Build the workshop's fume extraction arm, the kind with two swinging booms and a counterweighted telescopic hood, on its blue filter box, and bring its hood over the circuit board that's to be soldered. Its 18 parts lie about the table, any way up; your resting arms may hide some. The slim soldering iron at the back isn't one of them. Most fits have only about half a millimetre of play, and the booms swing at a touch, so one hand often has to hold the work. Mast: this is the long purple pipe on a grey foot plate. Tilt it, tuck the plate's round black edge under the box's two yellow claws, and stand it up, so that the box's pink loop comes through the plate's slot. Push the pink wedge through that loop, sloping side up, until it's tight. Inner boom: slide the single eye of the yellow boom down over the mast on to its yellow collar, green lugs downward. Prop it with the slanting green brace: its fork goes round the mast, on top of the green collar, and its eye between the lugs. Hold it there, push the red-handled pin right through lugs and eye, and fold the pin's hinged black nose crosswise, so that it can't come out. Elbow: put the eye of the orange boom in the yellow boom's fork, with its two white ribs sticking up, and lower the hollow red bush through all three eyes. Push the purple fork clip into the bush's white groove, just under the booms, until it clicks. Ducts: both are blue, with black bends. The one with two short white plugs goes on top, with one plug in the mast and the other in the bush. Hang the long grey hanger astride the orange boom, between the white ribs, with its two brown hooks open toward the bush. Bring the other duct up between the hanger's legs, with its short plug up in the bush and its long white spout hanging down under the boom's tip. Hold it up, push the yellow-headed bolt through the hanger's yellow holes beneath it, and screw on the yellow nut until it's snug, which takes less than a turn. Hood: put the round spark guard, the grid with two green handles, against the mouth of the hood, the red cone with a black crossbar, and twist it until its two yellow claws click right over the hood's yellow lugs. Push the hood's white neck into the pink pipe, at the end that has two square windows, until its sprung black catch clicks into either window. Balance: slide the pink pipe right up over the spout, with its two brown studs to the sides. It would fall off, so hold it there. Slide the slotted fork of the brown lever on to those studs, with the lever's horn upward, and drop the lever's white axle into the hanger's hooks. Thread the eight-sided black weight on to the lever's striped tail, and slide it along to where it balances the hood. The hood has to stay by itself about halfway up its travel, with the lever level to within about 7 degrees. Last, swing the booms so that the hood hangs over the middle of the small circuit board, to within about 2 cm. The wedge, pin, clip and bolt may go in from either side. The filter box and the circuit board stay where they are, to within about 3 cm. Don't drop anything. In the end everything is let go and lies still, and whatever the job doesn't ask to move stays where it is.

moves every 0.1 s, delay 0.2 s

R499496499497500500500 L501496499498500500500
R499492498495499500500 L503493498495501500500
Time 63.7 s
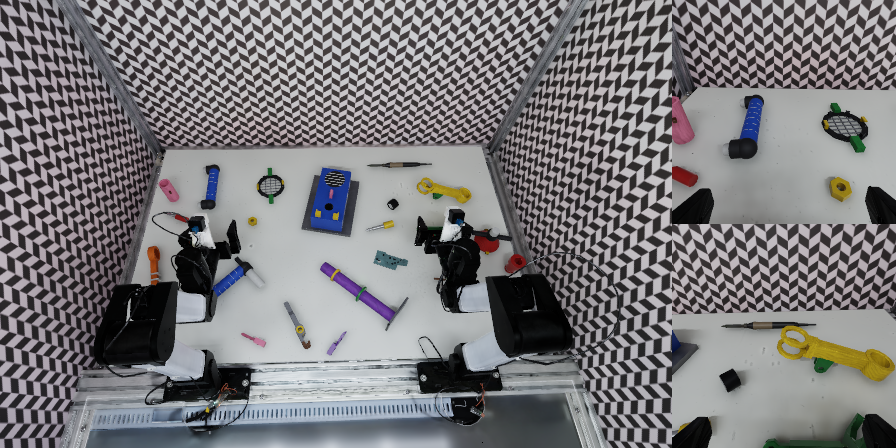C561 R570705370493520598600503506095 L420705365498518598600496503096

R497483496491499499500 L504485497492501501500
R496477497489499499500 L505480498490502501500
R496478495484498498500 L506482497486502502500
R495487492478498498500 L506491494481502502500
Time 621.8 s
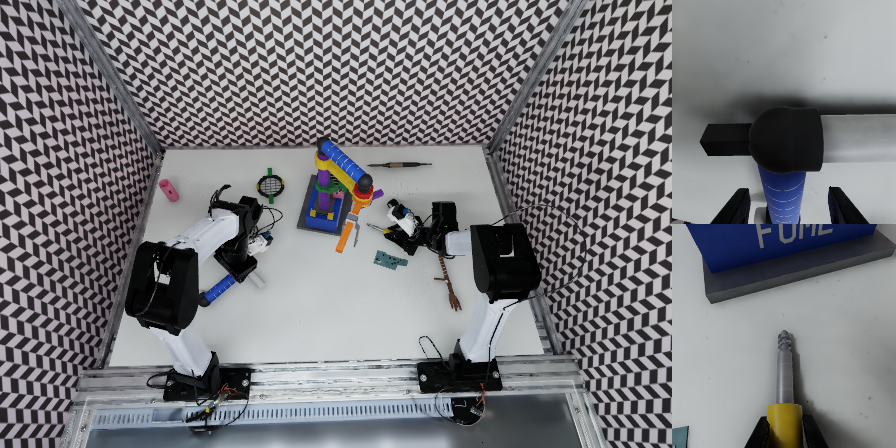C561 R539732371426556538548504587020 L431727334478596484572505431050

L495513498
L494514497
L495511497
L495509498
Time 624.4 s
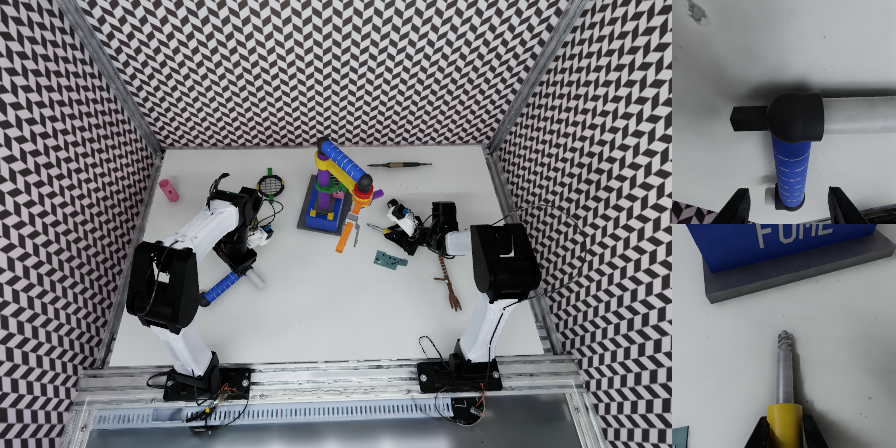C561 R539732371426556538548504587020 L432720336477596482571504430050

L505488502504499499500
L504492502503499499500
L502497501
hold
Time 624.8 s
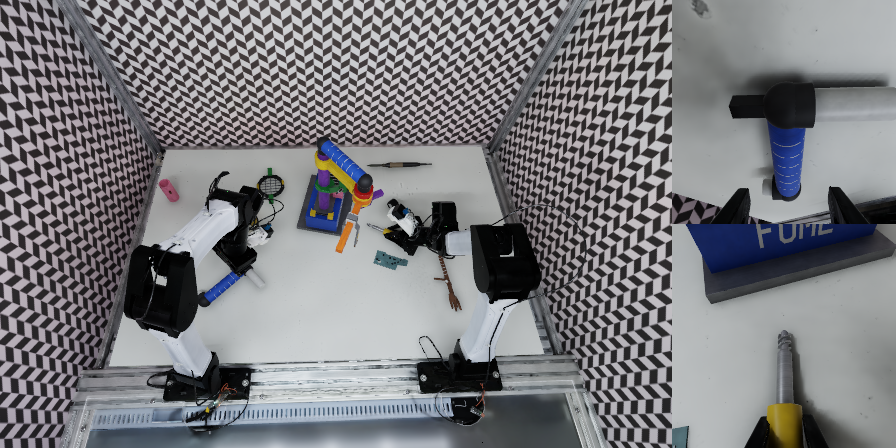C561 R539732371426556538548504587020 L433717335477596484571505430050

hold
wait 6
L495502498502500496500
L490504494505500492500
L485505488508500487500
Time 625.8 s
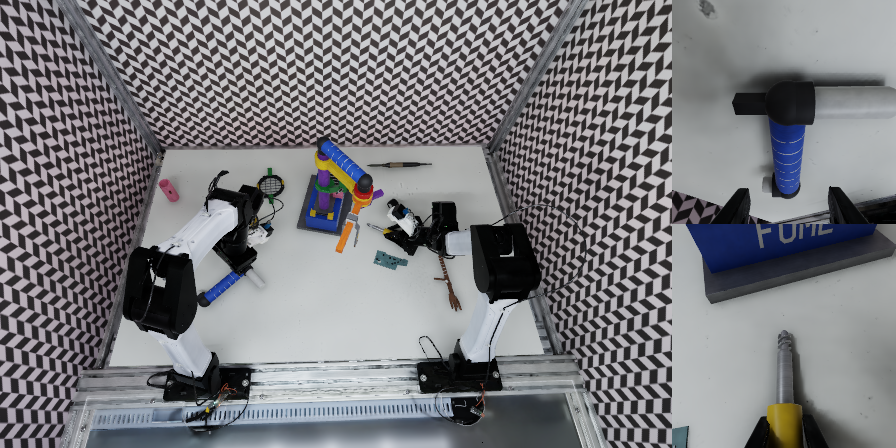C561 R539732371426556538548504587020 L433716335477596485572506431050

L480505486510501484500
L482506488512502481500
L484508490513504480500
L487509492512505480500
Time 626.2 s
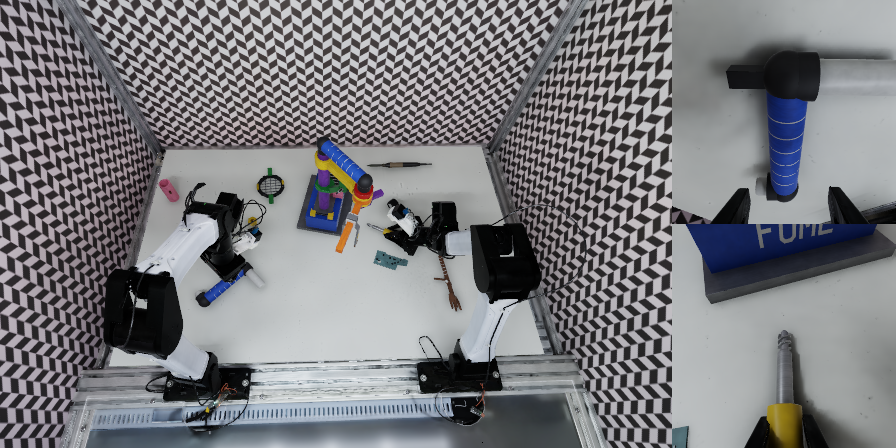C561 R539732371426556538548504587020 L427717330488599491575503434050

L491508495512506482500
L494506497511506484500
L499505500508506489500
L500504500507506491500
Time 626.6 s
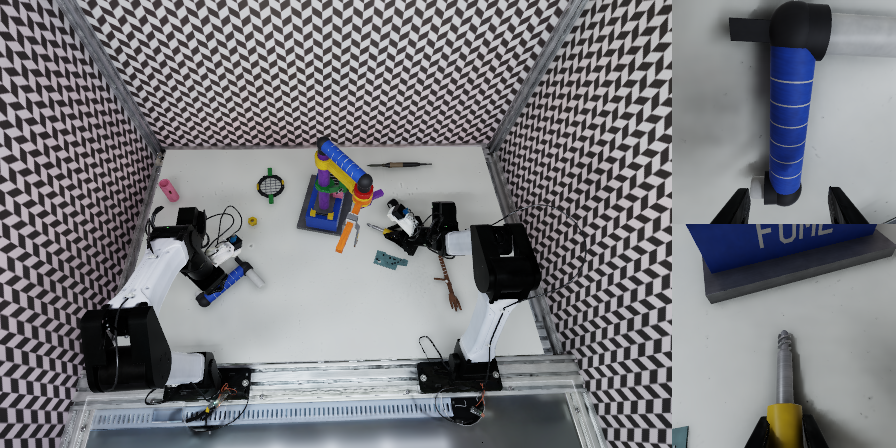C561 R539732371426556538548504587020 L422719325503600500576498435050

L500504499506505491500
L497505496506504491500
L497504496506503492500
L498504496506504492500
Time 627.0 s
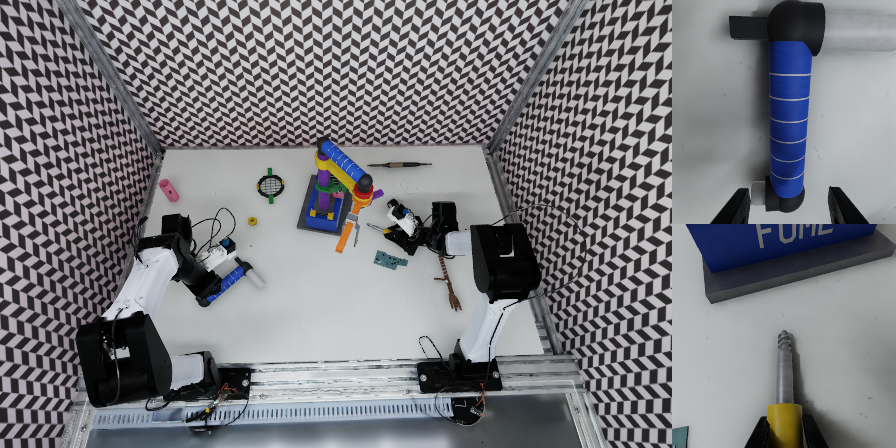C561 R539732371426556538548504587020 L420719324513599507574495433050

L498504496506503492500
L499504498505503493500
L502503499503503495500
L504502501503503496500
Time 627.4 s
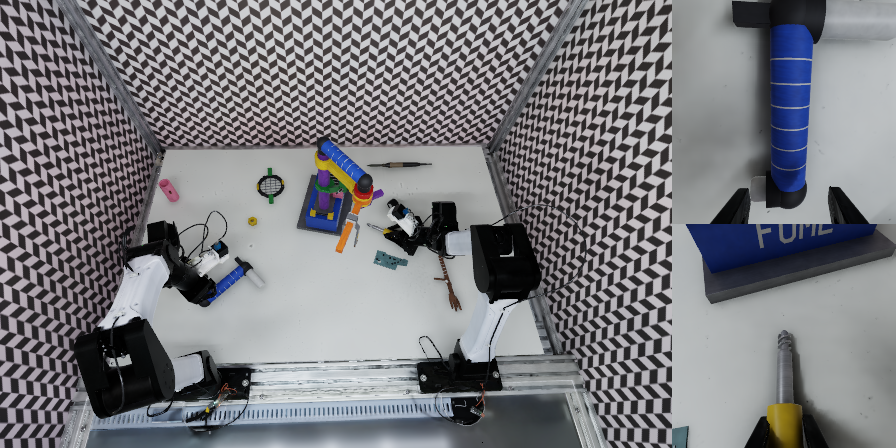C561 R539732371426556538548504587020 L418720322519598511574493433050

L504503501502503497500
L503503501502502497500
L502503500502502498500
L502503500
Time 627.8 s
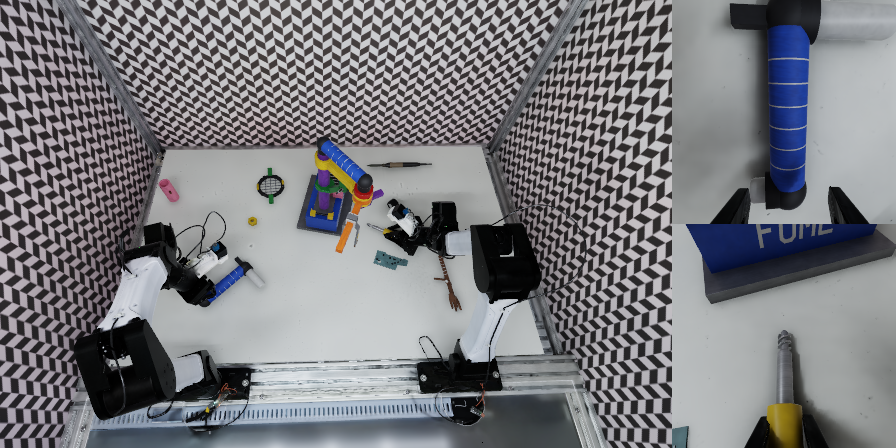C561 R539732371426556538548504587020 L418720322521597512572493431050

L501502500
hold
hold
hold
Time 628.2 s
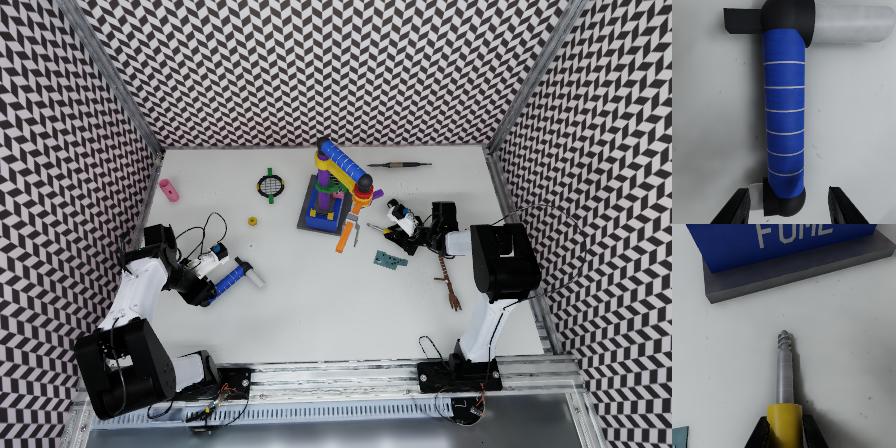C561 R539732371426556538548504587020 L419721322523597513571493430050

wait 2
L505500502497500504500
L509500506495500507500
L514500511492499513500
L513499516490497517500
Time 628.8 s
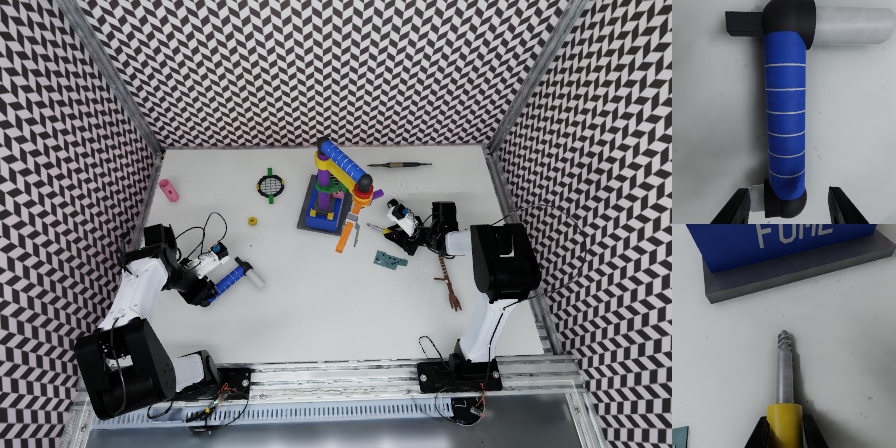C561 R539732371426556538548504587020 L419721322522597513571493429050

L511499519489495521500
L509499517488494523500
L501500510491493518500
L499499508492493518500
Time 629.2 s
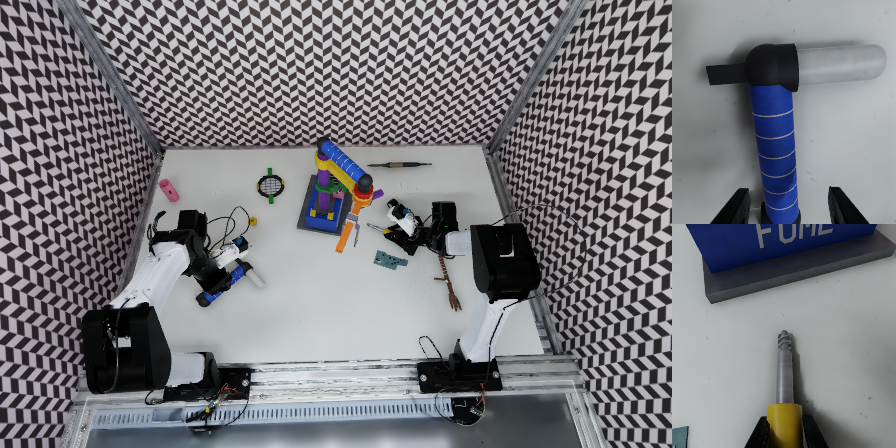C561 R539732371426556538548504587020 L426721327513599505568495427050

L499499506492494518500
L503498509492496518500
L501499506494496514500
L497498503494496512500
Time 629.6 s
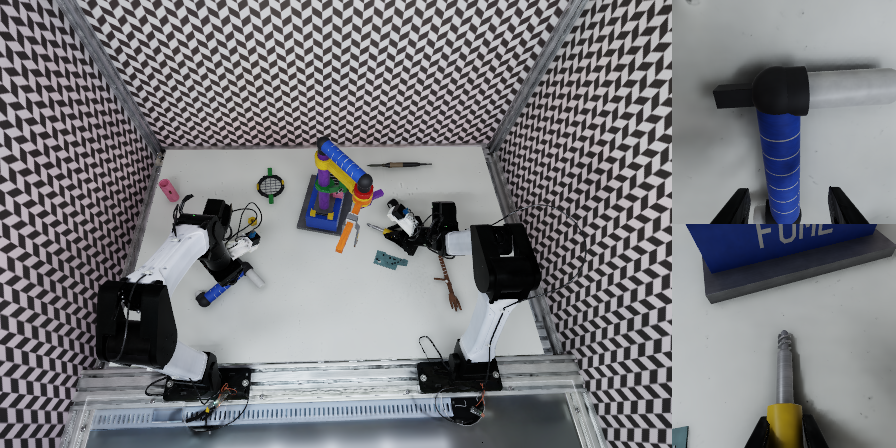C561 R539732371426556538548504587020 L430721331497600496570499428050

L497498502495496512500
L499498505494497512500
L502499505495498512500
L501498505494498512500
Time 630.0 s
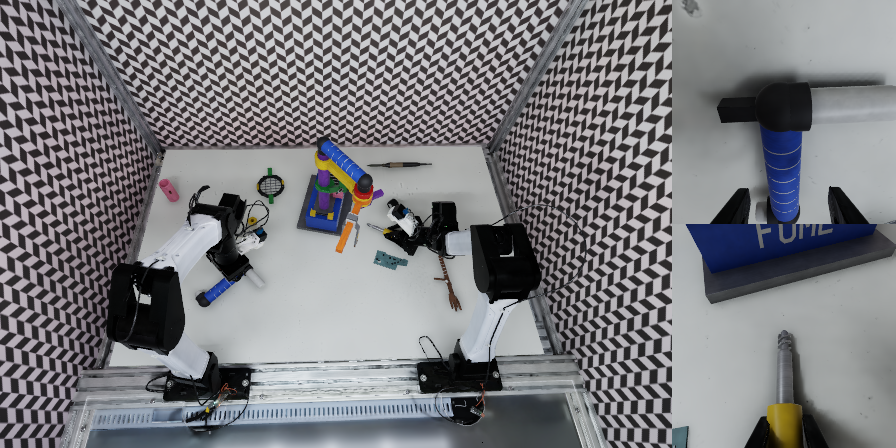C561 R539732371426556538548504587020 L431721333490599491571501430050

L499498503495499512500
L497498501496499510500
L495498499497499508500
L495498499498499507500
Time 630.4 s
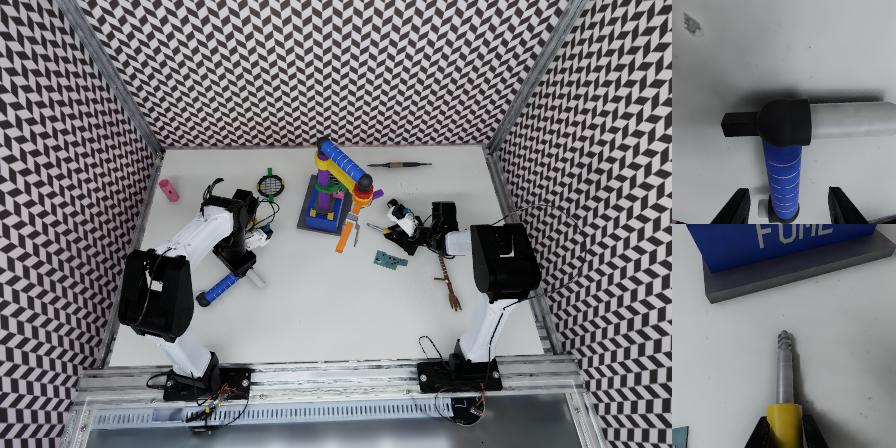C561 R539732371426556538548504587020 L433721335484598487571502430050

L495499500498499506500
L496499501498499506500
L497499500499500505500
L498500500499500503500
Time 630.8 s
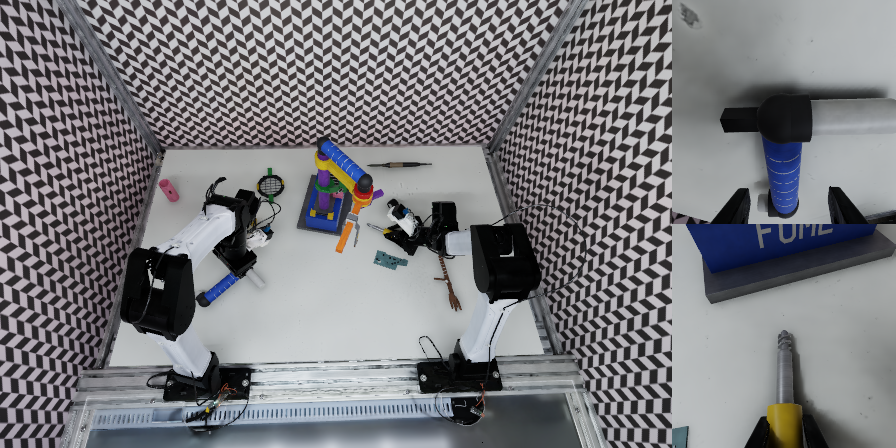C561 R539732371426556538548504587020 L433720335481597486572504430050

L498499499
hold
hold
hold
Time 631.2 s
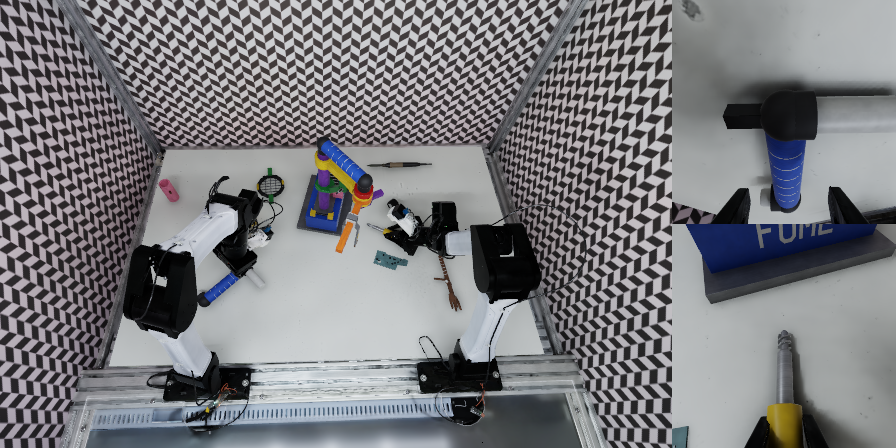C561 R539732371426556538548504587020 L432720335478596484572505430050

hold
L498510500
L496517499
L495521498
L494522496
L494520498
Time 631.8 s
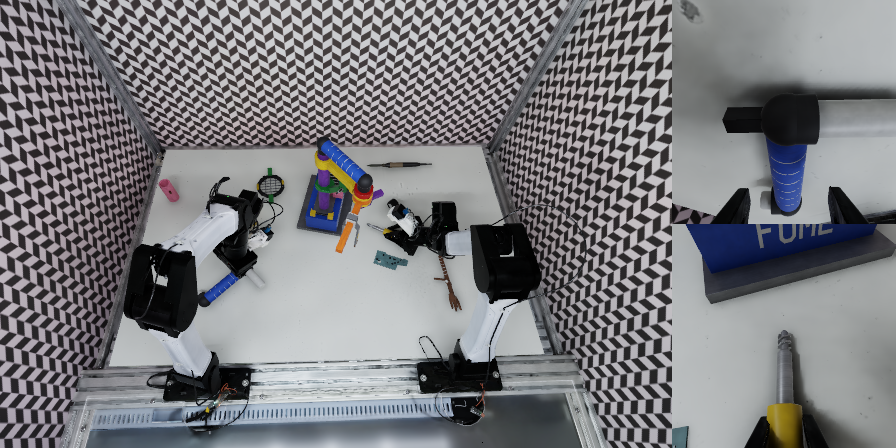C561 R539732371426556538548504587020 L432722335478596484572505431050

L495518499
L496516499
L496514499
L496513499
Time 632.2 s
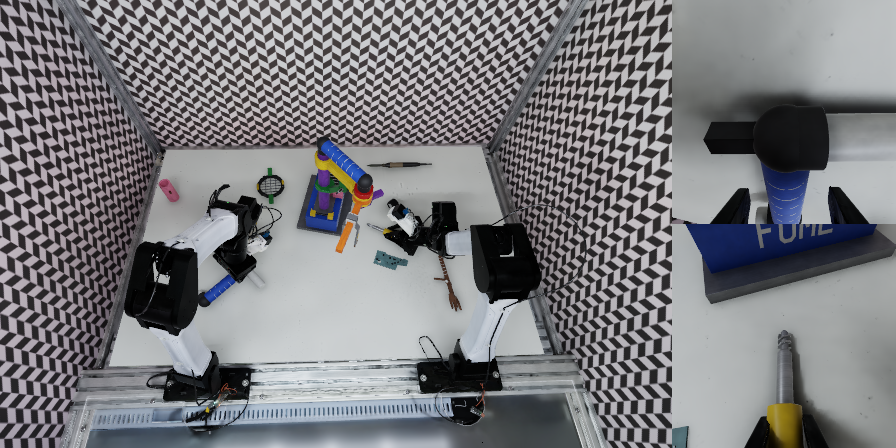C561 R539732371426556538548504587020 L431727334478596484572505431050

L496514498
L496514497
L496512497
L497508498
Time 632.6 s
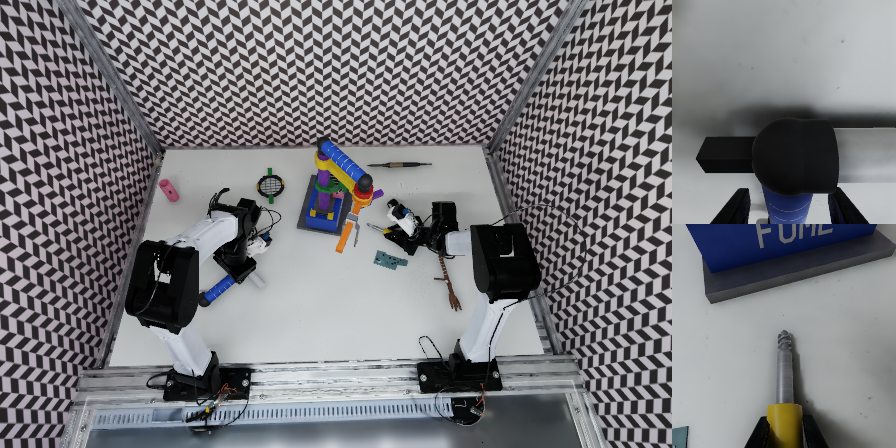C561 R539732371426556538548504587020 L430729334478596484572505431050

L497506499
L497505498
L497505497
L497505497
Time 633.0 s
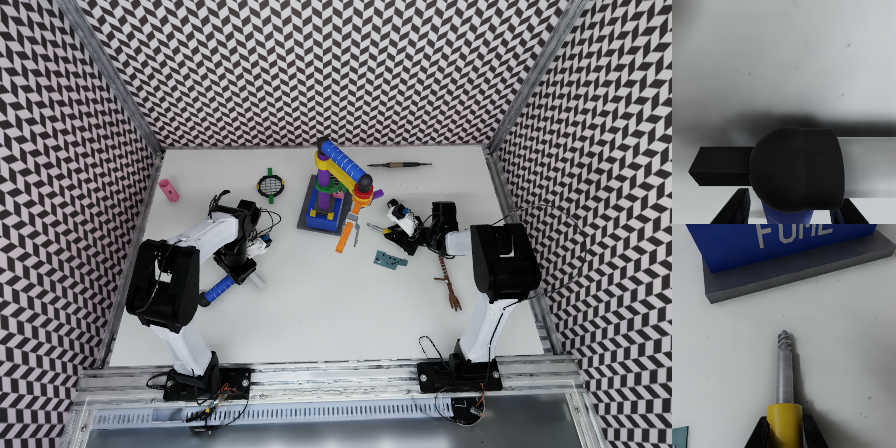C561 R539732371426556538548504587020 L430730334478596485572506431050

L498504497
L499503499
hold
hold
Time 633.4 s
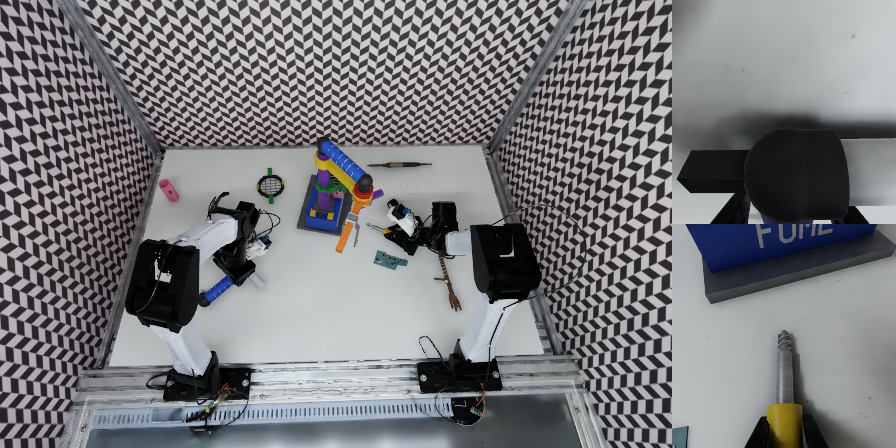C561 R539732371426556538548504587020 L430732333478596484572505431050

hold
hold
L500500499500499500460
L500500499500499500460
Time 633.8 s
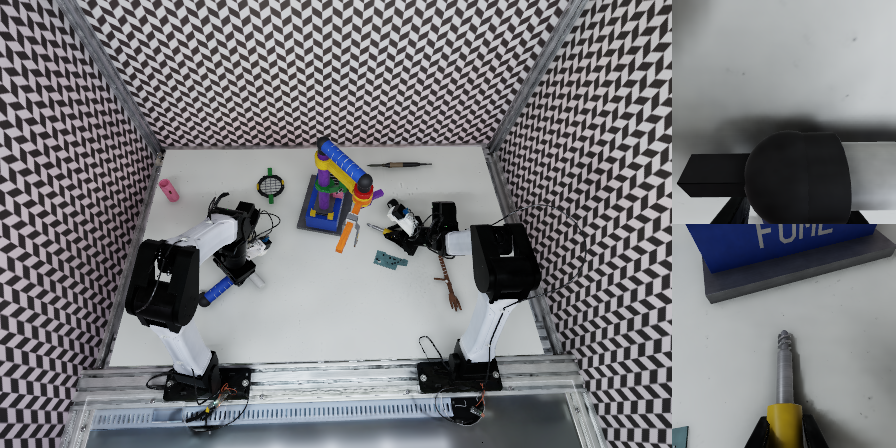C561 R539732371426556538548504587020 L430732333478596485571505430050

L500500499500499500469
L500500500500499500471
L500500500500499500471
L500499499500500500471
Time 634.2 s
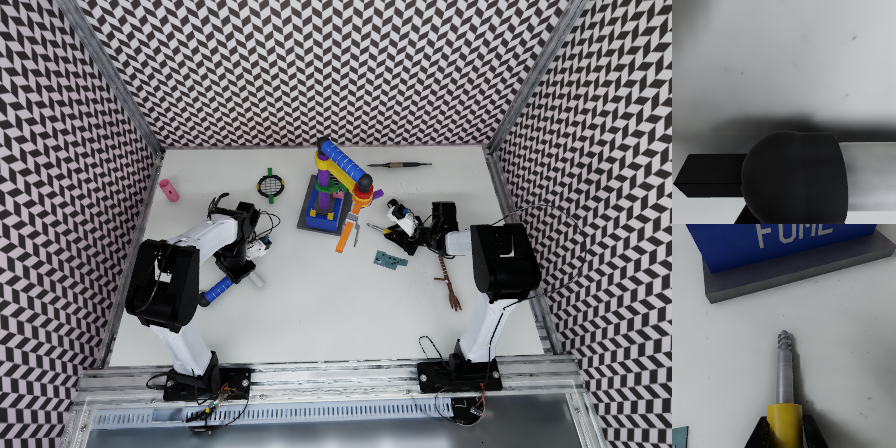C561 R539732371426556538548504587020 L430732333478596485571505430030

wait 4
R500493500 L500493500
R500486500 L500486500
R499475491 L506479501503504499490
R498463483500500501490 L512472504506509498490
R498465485 L513473508507509498490
R497467479 L516475509509511497490
